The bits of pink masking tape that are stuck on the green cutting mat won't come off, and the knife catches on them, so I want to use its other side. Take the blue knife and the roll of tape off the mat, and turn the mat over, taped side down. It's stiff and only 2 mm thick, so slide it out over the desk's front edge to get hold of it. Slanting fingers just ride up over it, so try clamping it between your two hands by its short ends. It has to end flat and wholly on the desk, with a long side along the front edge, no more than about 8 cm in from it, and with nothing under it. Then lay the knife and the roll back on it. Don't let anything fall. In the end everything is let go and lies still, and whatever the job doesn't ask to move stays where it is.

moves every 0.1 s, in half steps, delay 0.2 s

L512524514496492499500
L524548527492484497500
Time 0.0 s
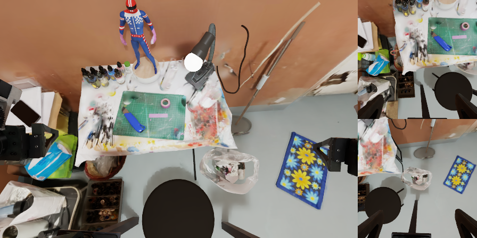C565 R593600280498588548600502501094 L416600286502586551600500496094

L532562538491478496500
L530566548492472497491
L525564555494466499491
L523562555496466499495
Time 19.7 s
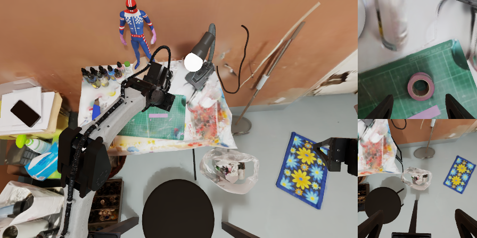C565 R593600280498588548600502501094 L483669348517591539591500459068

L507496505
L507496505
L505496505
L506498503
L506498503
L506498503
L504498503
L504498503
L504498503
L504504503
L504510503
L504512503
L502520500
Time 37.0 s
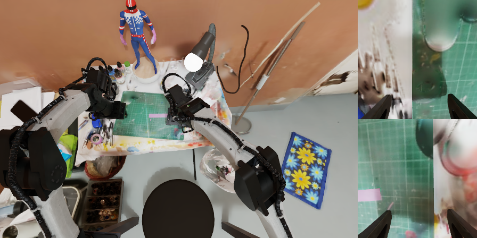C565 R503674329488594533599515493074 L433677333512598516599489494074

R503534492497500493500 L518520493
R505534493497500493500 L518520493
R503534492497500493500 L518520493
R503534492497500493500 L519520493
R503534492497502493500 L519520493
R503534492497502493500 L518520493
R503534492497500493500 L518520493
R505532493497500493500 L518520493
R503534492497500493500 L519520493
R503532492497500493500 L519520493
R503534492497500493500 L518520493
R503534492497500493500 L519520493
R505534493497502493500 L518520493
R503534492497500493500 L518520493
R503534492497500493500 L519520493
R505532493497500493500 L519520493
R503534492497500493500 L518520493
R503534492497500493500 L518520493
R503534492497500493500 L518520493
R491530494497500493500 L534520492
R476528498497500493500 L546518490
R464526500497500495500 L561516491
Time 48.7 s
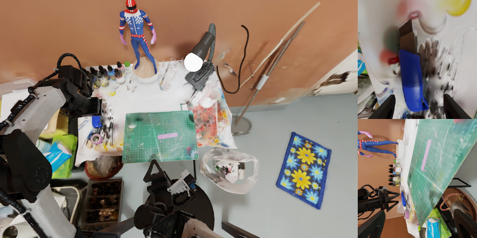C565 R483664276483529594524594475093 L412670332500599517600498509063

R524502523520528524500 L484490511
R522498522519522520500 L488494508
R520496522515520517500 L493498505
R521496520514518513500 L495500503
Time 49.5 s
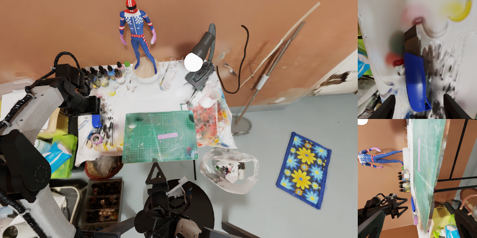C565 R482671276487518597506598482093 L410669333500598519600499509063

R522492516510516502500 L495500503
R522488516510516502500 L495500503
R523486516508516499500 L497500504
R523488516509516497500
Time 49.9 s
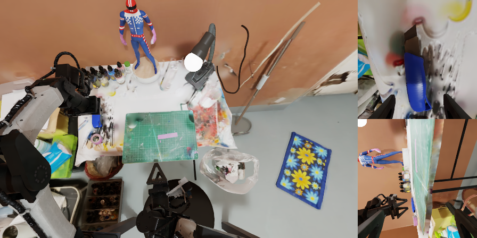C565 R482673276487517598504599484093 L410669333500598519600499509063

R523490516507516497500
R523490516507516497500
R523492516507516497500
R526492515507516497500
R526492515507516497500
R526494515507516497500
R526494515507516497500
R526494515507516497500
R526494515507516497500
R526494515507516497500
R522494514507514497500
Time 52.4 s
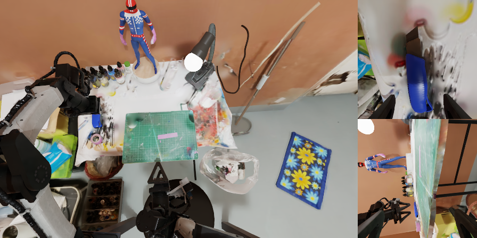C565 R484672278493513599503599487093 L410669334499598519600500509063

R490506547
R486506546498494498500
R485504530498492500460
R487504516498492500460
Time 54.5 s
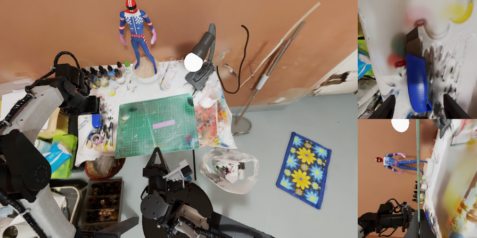C565 R483648290495500600522598501002 L410669334499598519600500509063

R501336482509498449499
R497324483509498451499
R496364487510498431499
R498412487509500406499
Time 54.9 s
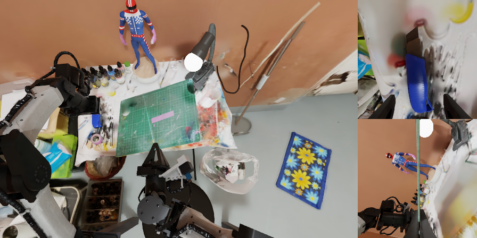C565 R484628289496498600547588504002 L410669334499598519600500509063

R500456488508500375499
R498470489507502357499
R498466489511500350499
R498462487511500348499
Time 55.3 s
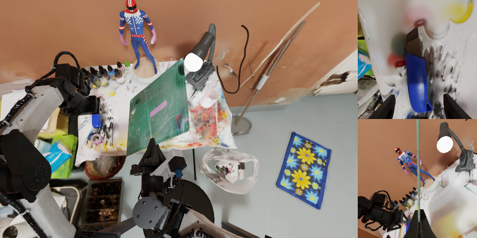C565 R483621289495497600586551505002 L410669334499598519600500509063

R498460487511500346499
R498460489512500344499
R498458489512500354499
R500458490512500364499
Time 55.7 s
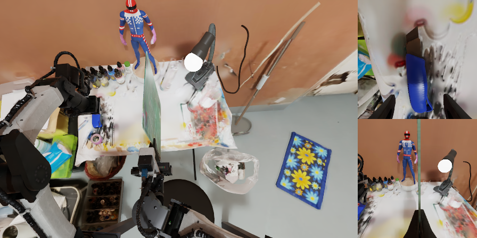C565 R482621289494499600597475505002 L410669334499598519600500509063

R499482504506496396499
R498506520500492421499
R498530534494490440499
R494548544491488450499
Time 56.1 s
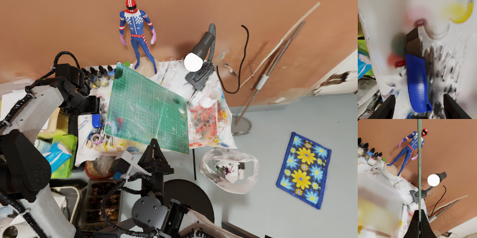C565 R481622289494501600565424504002 L410669334499598519600500509063

R493562550488488453499
R487570549488486453499
R481564547487484457499
R479556547489484461499
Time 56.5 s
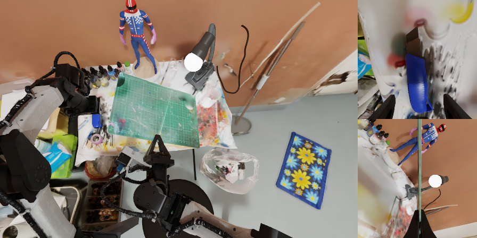C565 R482632295494508599543410510002 L410669334499598519600500509063

R481548547490486464499
R483548548490486464499
R484546546490488466499
R484538542491490470499
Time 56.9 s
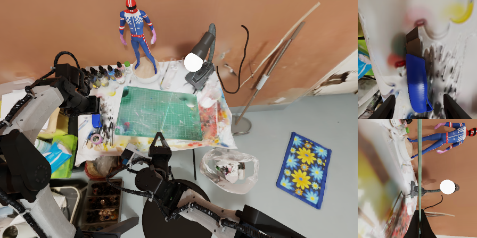C565 R481645302492518598518403519002 L410669334499598519600500509063

R485526536494490477499
R488506524498492489499
R489498516496494497499
R487496514495496505499
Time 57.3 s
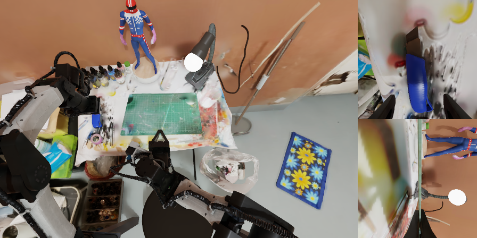C565 R481657309492527596496404526002 L410669334499598519600500509063

R487498514492498509499
R489500514492500511499
R492502513492500511499
R492500513492502513499
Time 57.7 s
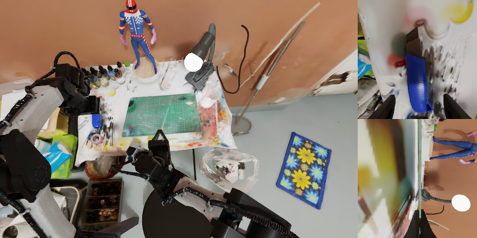C565 R480659309492531595492405531002 L410669334499598519600500509063

R494504511492502511499
R494510509490500510499
R497512508490500508499
R499512506493500505499
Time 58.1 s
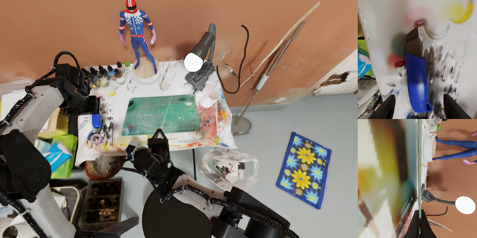C565 R480660311492533594495406533002 L410669334499598519600500509063

R497512504493500503499
R499512504495500503499
R500510502
R500512502
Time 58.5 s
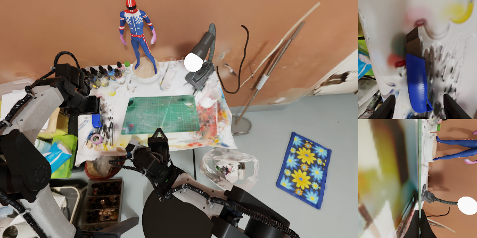C565 R479660311491534594496406534002 L410669334499598519600500509063

R500510502
R500510502
R500510502
R500510502
R500512502
R500512502
R502510502
R502510502
R502510502
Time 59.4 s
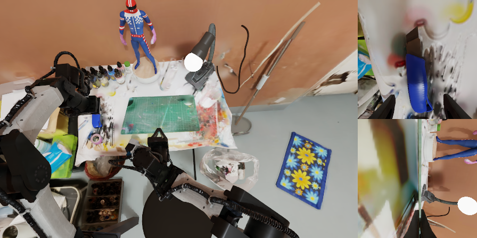C565 R479660311492534594497406534002 L410669334499598519600500509063

R502510500
R502510500
R502510500
R502510500
R502510500
R502510500
R502510500
R502510500
R502510500
R502510500
R502510500
R502510500496500501539
R502510500496498501539
R502500500500500498525
R496474499508500499500
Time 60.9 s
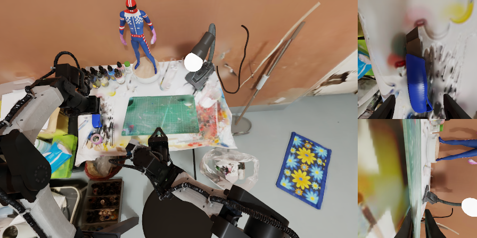C565 R480664311491539591497408539039 L410669334499598519600500509063

R492462499512500500500
R492460499512500500500
R492460499512500500500
R492474499509500497500
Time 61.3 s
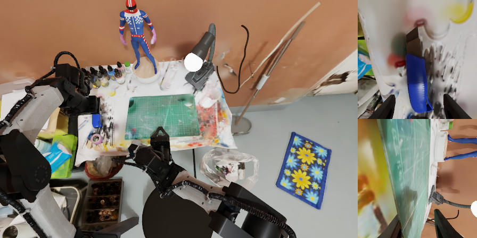C565 R480666311491541591497409541040 L410669334499598519600500509063

R492488499507498497500
R492502499503498494500
R492508499501498494500
R492506501501498494500
R489506502501498494500
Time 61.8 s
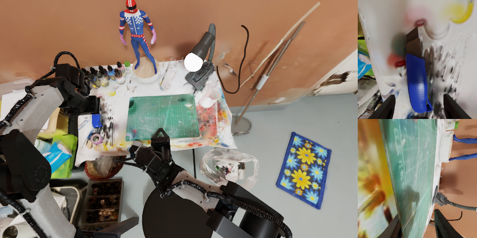C565 R481671311491545589496411545040 L410669334499598519600500509063

R492504501503498492500
R496504499504498491500
R501504482502496490500
R502502468502496490500
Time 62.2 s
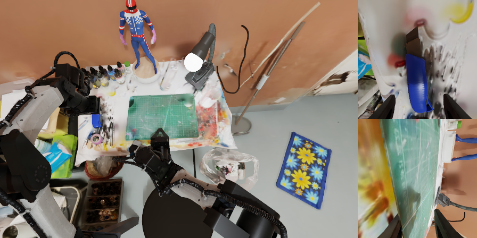C565 R480671312491545589498411545040 L410669334499598519600500509063

R504502454502496488500
R506502442502496488500
R510502431502496486500
R508500422501494484500
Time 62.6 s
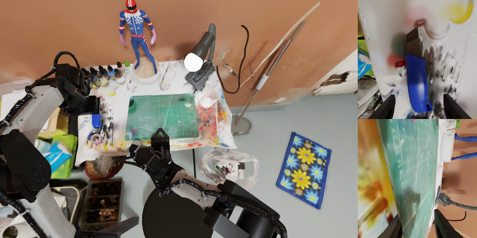C565 R480671311491544589501410544040 L410669334499598519600500509063

R510464412501494482500
R511430406499494482500
R543412418497500493509
R572396440497508508509
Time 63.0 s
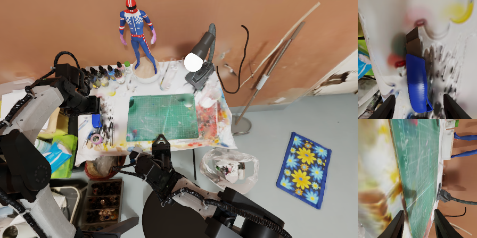C565 R481671303491545589500411545040 L410669334499598519600500509063

R591396470500514520516
R590406488501516527512
R590424496501516527506
R560442494503510517500
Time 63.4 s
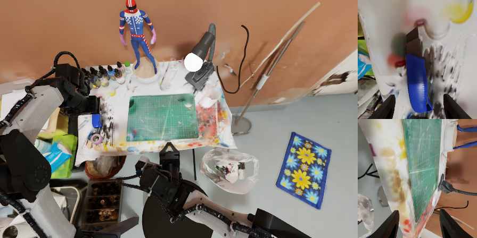C565 R493662294493551586506415552059 L410669334499598519600500509063

R556442494503508519512
R558438492502508521512
R579434492502510525507
R558434496507508519500
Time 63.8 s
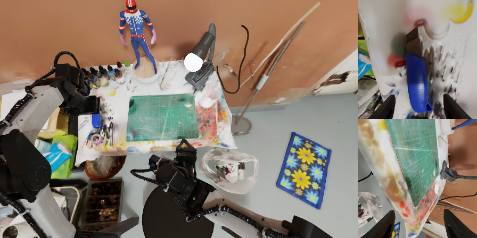C565 R505660294494556583518419556071 L410669334499598519600500509063

R554436495507506519512
R558442494504506521512
R572444493502508521506
R558442496505506517500
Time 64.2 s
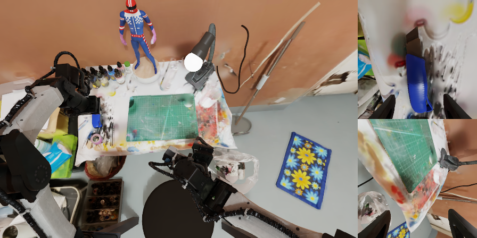C565 R514656294494558582531423556079 L410669334499598519600500509063

R543446496505504515512
R536454492506500511512
R540458491504502509506
R534456492507500507500
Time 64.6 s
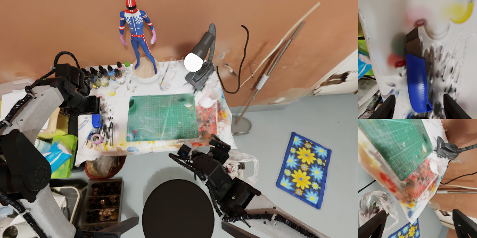C565 R525652295494561579543430557093 L410669334499598519600500509063

R525456494509498506500
R521460494509498504500
R519464495510498502500
R517462495512498502500
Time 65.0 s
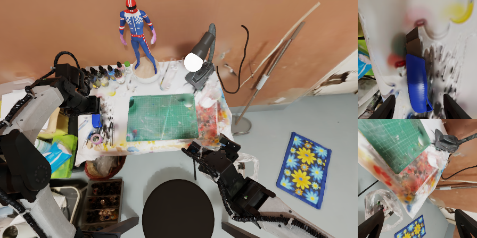C565 R531650294494562578549434557093 L410669334499598519600500509063

R517460495512496502500
R519458495512496502500
R513458498514496500500
R507462497514496499500
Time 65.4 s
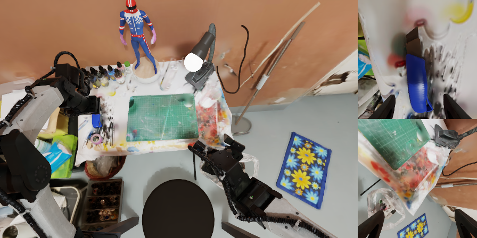C565 R534650294493564577552436557093 L410669334499598519600500509063

R501466496515494497500
R501466496515494497500
R500464498515494497500
R500462498515494497500
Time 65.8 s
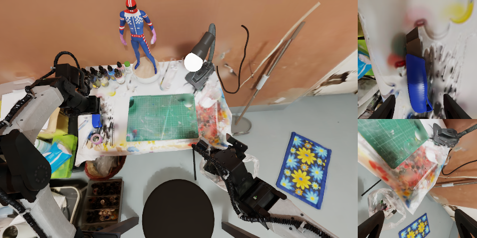C565 R535650294493564577553437557093 L410669334499598519600500509063

R500462498515494497500
R500462498515496497500
R500460500517496497500
R500460500517494497500
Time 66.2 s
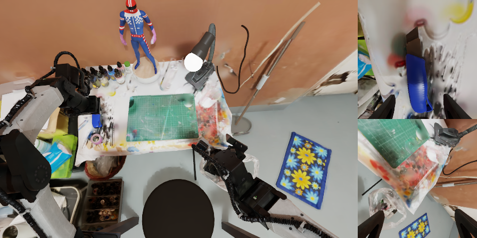C565 R535650294493564576552437558093 L410669334499598519600500509063

R500460500517494497500
R500460500517494497500
R500460500517494497500
R500460500517494497500
R500460500517494497500
R500460500517494497500
R500460500517494497500
R497462504517494497500
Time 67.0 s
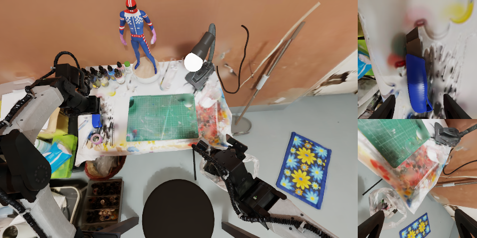C565 R535650294493564576553438558093 L410669334499598519600500509063

R497470506513496496500
R499480508511498498500
R499486508509500497500
R499486508509500497500
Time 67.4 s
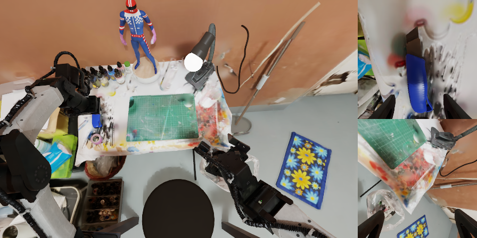C565 R535647293491562578552436557093 L410669334499598519600500509063

R499486508509500497500
R499486508509500497500
R499486508509500497500
R499486508508500499500
R499486508508502499500 L499506496500498500500
R499486508508502499500 L499510494500496500500
R499486508508500499500 L499514492500494500500
R499486508509500497500 L500520490498492500500
R499486508509500497500 L500520490500490500500
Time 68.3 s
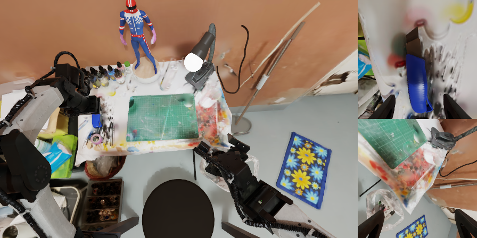C565 R535647293491562578551436557093 L410669334499598519600500509063

R499486508508502499500 L499518492500490500500
R499486508508502499500 L499522492500490500500
R499486508508502499500 L497520493502492500500
R499486508508500499500 L497520493502492500500
